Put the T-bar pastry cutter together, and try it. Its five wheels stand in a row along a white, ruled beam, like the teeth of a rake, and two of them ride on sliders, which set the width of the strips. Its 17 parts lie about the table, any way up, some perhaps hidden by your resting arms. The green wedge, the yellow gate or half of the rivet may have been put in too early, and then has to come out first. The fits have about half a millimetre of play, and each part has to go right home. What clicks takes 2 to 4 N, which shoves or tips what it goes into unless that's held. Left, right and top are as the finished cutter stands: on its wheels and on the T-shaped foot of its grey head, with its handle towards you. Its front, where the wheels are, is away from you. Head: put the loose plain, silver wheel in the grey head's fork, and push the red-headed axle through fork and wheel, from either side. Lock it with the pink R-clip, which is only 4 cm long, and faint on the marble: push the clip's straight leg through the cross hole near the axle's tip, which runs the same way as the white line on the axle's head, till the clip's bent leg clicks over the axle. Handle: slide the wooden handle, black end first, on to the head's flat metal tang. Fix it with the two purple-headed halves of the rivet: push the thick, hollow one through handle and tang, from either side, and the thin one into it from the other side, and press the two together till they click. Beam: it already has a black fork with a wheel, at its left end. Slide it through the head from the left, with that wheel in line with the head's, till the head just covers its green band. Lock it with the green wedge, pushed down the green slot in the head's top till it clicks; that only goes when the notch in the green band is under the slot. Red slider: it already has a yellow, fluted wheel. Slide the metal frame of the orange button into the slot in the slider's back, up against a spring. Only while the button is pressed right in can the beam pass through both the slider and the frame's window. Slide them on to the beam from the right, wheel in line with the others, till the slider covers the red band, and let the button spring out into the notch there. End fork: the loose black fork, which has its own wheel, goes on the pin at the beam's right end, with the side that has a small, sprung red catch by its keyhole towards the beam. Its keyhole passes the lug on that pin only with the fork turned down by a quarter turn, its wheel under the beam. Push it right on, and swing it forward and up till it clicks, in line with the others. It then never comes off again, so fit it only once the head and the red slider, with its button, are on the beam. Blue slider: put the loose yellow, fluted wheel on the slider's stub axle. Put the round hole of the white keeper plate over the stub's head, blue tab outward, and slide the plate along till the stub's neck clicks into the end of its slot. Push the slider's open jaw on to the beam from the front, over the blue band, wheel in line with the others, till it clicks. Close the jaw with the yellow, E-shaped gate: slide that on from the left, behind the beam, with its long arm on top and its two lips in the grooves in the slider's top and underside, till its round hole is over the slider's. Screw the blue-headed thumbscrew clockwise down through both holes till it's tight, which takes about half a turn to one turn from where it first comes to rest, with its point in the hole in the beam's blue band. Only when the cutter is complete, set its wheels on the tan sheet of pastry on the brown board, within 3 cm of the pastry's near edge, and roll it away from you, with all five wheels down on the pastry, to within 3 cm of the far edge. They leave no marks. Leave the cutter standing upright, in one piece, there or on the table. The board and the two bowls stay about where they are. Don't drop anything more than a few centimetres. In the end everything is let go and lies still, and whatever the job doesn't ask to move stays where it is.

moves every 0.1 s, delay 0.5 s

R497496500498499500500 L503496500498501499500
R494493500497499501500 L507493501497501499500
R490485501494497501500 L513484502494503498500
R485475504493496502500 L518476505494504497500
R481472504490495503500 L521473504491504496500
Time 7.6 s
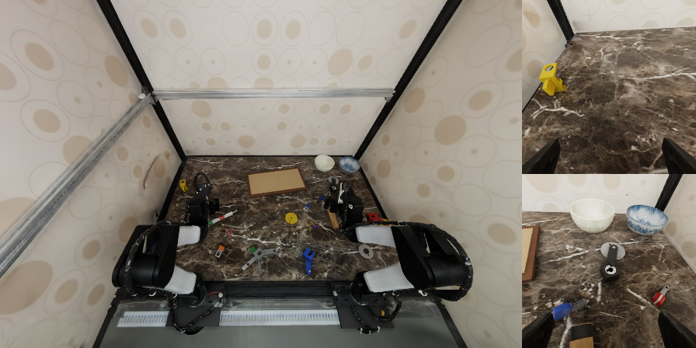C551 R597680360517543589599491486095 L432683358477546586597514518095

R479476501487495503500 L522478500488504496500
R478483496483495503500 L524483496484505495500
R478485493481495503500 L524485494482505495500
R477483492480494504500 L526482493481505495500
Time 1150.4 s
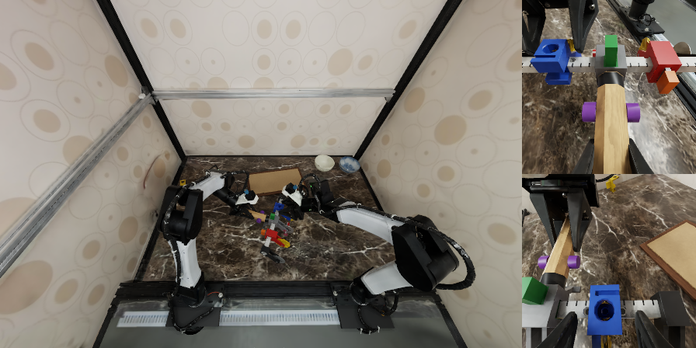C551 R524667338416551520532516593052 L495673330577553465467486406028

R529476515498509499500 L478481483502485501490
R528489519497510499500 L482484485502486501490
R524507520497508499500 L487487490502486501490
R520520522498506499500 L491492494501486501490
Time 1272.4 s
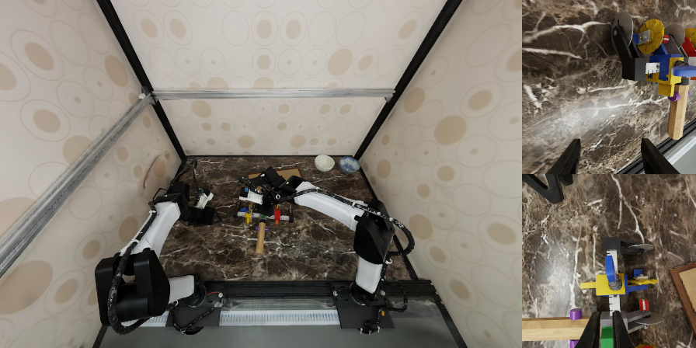C551 R494667334444582506514502599010 L454673325548585519588453489056

R496492504502500502500
R496493504502500502500
R496493504502500502500
R497493500503504503540 L506494505499500497500
R497493495504509503540 L513487509498500494500
R499495488504515504520 L522479516496500490500
R498497485505520504500 L531474519495501486500
R496498489505519504500 L530478515495501487500
R495498493506522504500 L534482513493500486500
R496498495506524504500 L538486513492499485500
R497499496505522504500 L534489513493499486500
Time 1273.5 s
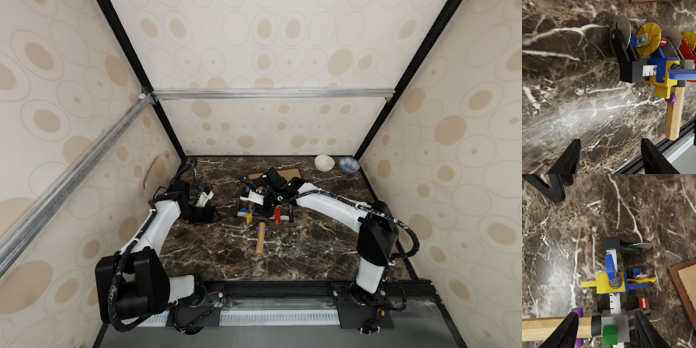C551 R495666332443581510519501598050 L455671327551584519586451490056

R498498493506524504500 L533499512495499489500
R499498493507527505500 L532507512496498491500
R501499488507530505500 L528510511498499494500
R501498488507532506500 L520512508499499496500
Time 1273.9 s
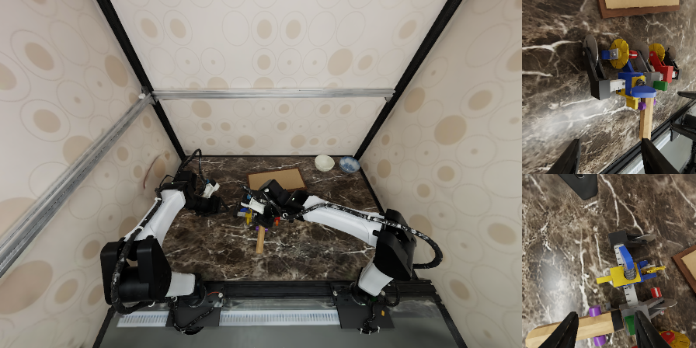C551 R496666325444580521534499594050 L465665333560578514580440491056

R502498491507534506500 L510509506499499497500
R504499492508535506500 L506505505
R506500492508535506500 L504504503
R509502491508536506500 L504503502
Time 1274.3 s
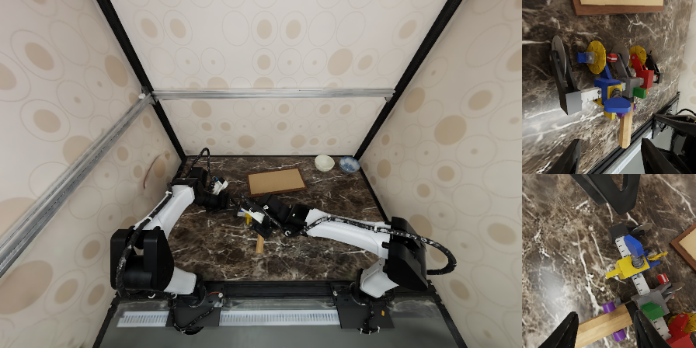C551 R496668318448579534551497586050 L475666335567574510575434495056

R511506491508536504500 L504503501
R513510491508536502500 L504503501
R512511492508535502500 L504503501
R512509492509534502500 L504503501
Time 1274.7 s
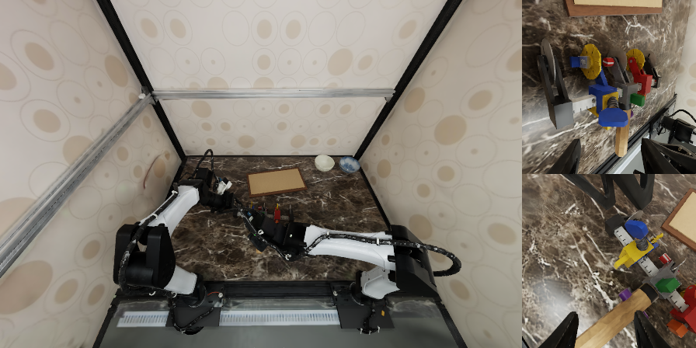C551 R495667311456575550571496570050 L476667336567573511574433496056

R512507493509533502500 L504503500
R513508493509532502500 L503503500
R515510495510530501500 L502502500
R517512496510529500500 L502502499
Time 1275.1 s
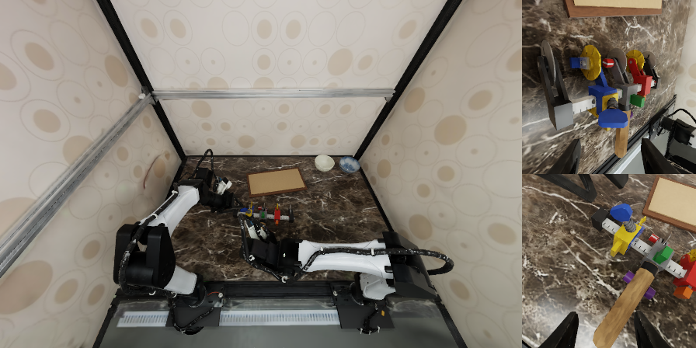C551 R496669304469571563588497547050 L476667336567573511574433496056

R516514504510525499500 L501502499
R515514509510520498500 L501502499
R514513512510515497500 L501502499
R511510512509511497500 L501502499
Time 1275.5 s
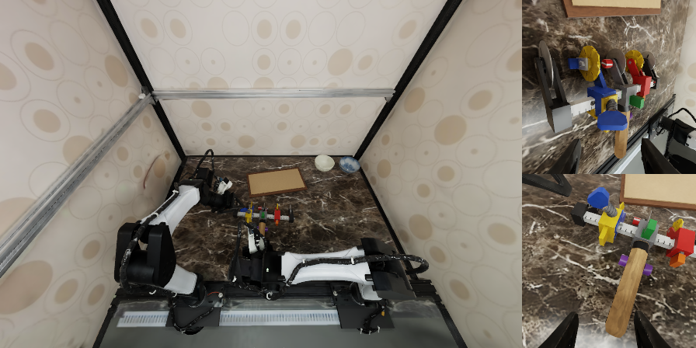C551 R496672300485569571598500520050 L477667337568573511573432496056

R508508513509508497500 L501502499
R506505512509506496500 L501502499
R505504513508504496500 L501502499
R505505513508502495500
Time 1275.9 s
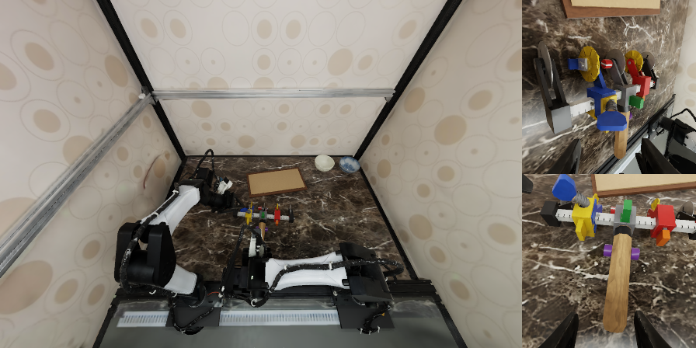C551 R499677299499568574600501500050 L477667337568573511573432496056

R505506514508502495500
R505507514508501495500
R505507511508500494500
R506507509507500493500
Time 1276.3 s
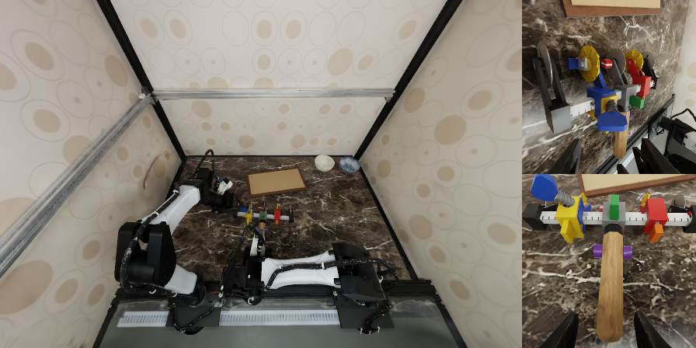C551 R500679301503567574600503494050 L477668337568572510573432496056

R505505508507500493500
R505505508507500493500
R505505507507500494500
R505505507507500494500
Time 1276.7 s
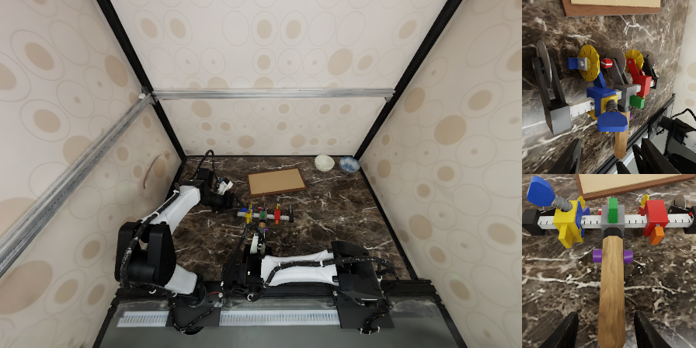C551 R500679303503567575600504492050 L477668336568572510573432496056

R505505507507500494500
R506505507507500493500
R506505507507500493500
R507505507507500493500
R507505507507500493500
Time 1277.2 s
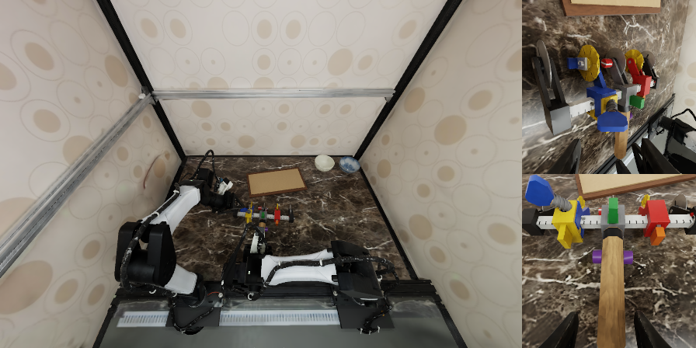C551 R500679303503567575600504493050 L477668336568572510573432496056

R506505507507500493500
R506504507507501493500
R506504507507501493500
R507507509507501494500 L503502500501501503491
R507510512507501495500 L506504501501503506491
R508513514508501495500 L507506502501504509495
R508514514508501495500 L505507505501503511500
R506513514508500496500 L502506508502501509500
R505512514508500497500 L501504508502500507500
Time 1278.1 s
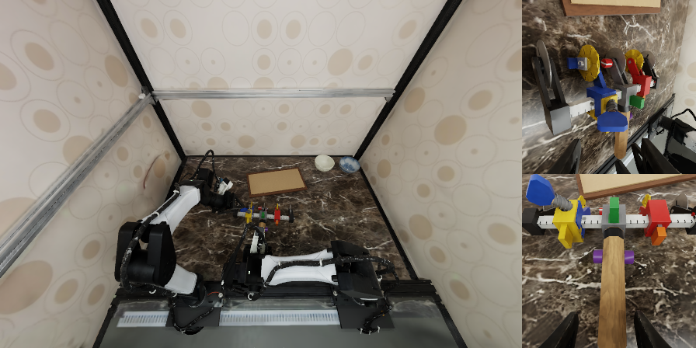C551 R500680303503567575600504493050 L478668336568572510573432496053

R505512516508500496500 L500505507502498505500
R504510516507500496500 L501505508502498504500
R503507515507500496500 L501504508503498503500
R504508514507500495500 L499505506502498503500
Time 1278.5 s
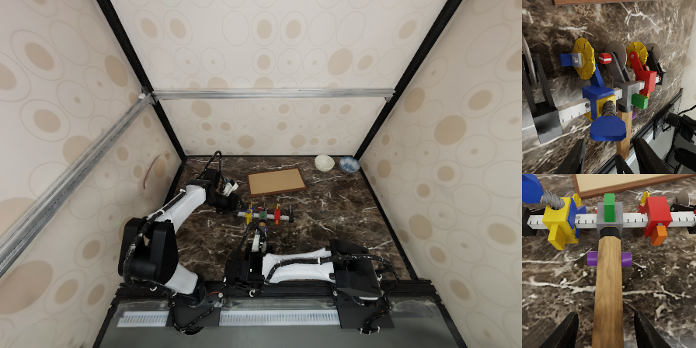C551 R501683305503566575600505492050 L482671335564576505576436491048

R505509513507500495500 L498505505501498503500
R506510513507501494500 L497505504501498503500
R507509511507501494500 L497504503501499503500
R507508509506501494500 L498505503501499503500
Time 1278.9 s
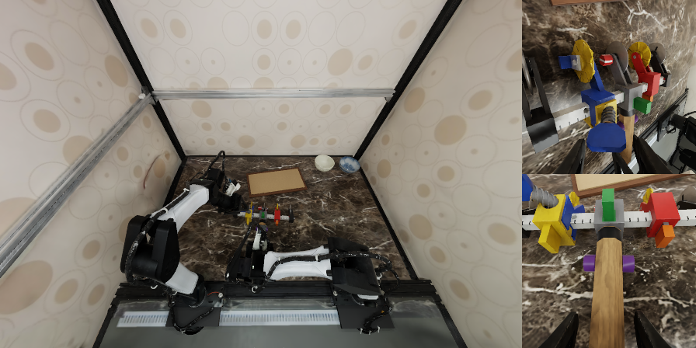C551 R501685308502566575599506492050 L483672336563577506577437491048

R507508507506501493500 L499505503501499503500
R508507507506501493500 L498505503501499503500
R507507506506501493500 L497504503500498503500
R507507506506501493500 L496503503501498503500
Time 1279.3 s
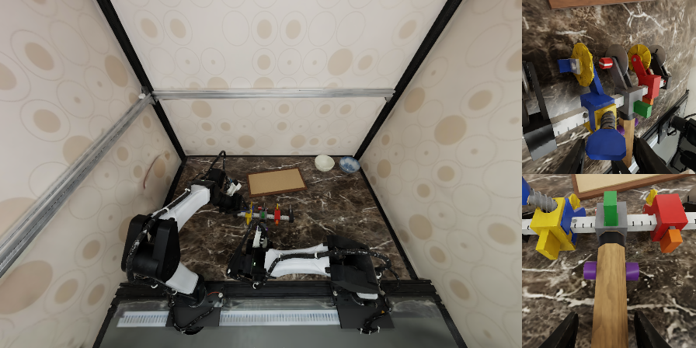C551 R501686310501566576599508492050 L484673336563577506577437491048

R507507506506501493500 L496503503501498503500
R507507506506501493500 L496503503501498503500
R507507506506501493500 L496502503501499503500
R507505505506501494500 L496501503501499503500
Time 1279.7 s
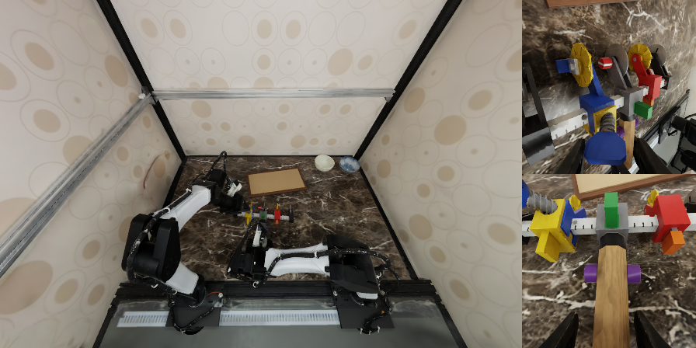C551 R501686311501565576599508492050 L484673336563577506577437490048

R505501504505500496500 L496501503501499503500
R504498503503500498500 L496501503501499503500
R503499502 L496501503501499503500
R502499501 L496501503501499503500
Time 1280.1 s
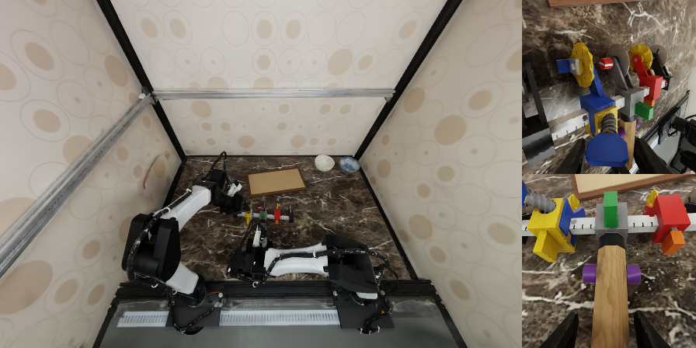C551 R501688311503564577600505492050 L484673336563577506577437491048

R502499501 L497501503
R502499501 L498500502
R502499501 L499499502
R502499501 L499499502
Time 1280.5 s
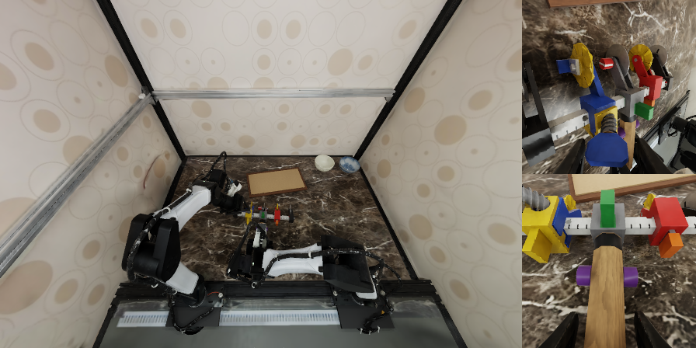C551 R502689312504562578600503492050 L484674337563578506578438491048

R502499501 L500499502
R501499501 L500499502
L500499502
L500498502
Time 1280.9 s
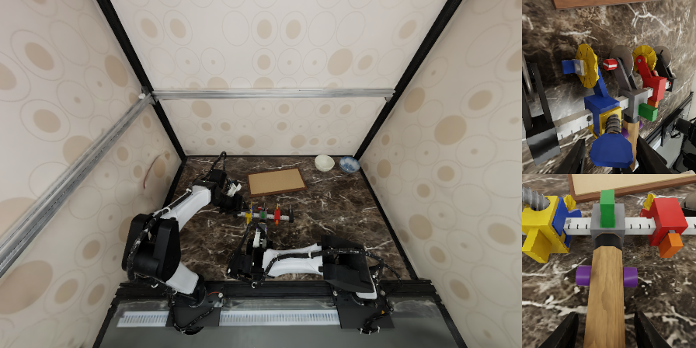C551 R502689312504562578600503492050 L483674337561579507579439491048

L500498501
L500498502
L500498501
L500498501500500500495
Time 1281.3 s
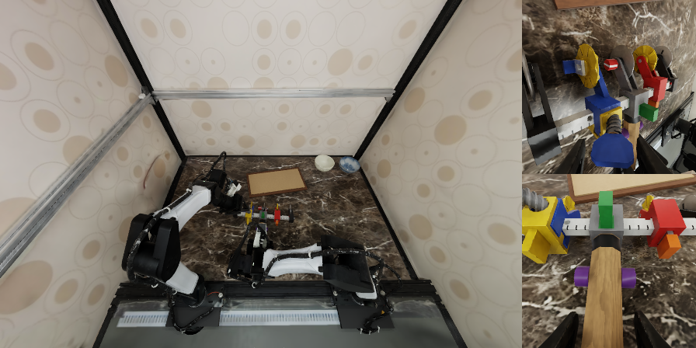C551 R502688312505561579600502492050 L483674337561579507579439491048

L500498501500500500495
L500498501500500500492
L500498501500500500492
L500498501500500500492
L500498501500500500492
L500498501500500500492
L500499501501500500492
